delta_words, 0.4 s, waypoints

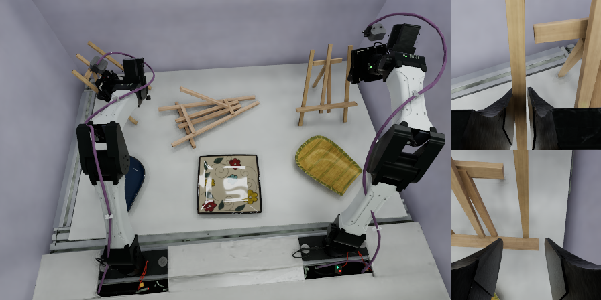R 432 671 635, -6 67 74, 99 -8 15, 50. L -453 742 615, -96 19 21, 23 6 97, 13. Camera 884, -1 88 47, 100 1 0

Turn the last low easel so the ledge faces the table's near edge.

R tipaway 0 open 1 L left 3 up 19 away 3 tipaway 1 cw 1 tipright 2 close 13
